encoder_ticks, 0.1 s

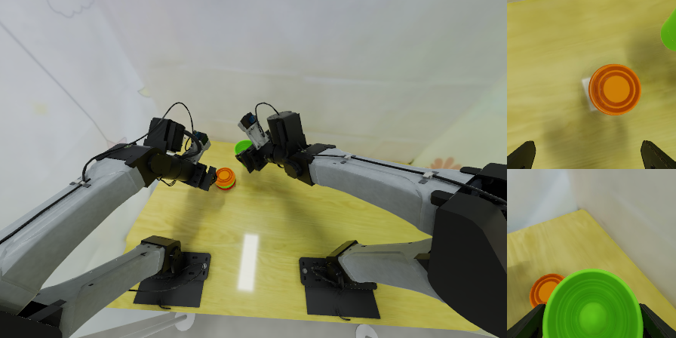R joints 34 80 46 2 -15 -9, 317 32 159, 53 67 -52, 78 -63 0, 80. L joints -8 60 43 -45 7 10, 247 174 118, 45 -18 -87, -36 -93 1, 92. Camera -45 -15 575, 57 5 -82, 5 -100 -3
2430,2962,2567,2069,1876,1941,80,1953,2729,2536,1536,2123,2167,92

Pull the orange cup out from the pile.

2392,2928,2539,2057,1812,1901,76,1897,2731,2517,1569,2089,2107,92
